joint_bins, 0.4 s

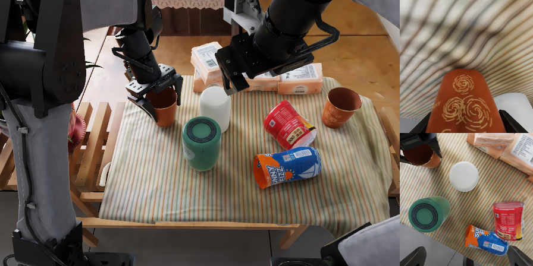R joints 27 84 89 -75 -1 -2, 274 -80 231, 27 18 -95, 50 -87 -2, 92. L joints -12 124 98 -74 20 -55, 354 96 57, -23 -30 -93, 70 -71 5, 68. Camera -82 -7 562, 59 3 -81, 3 -100 -2

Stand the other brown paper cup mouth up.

128 128 128 128 128 128 254 128 128 128 128 128 127 181
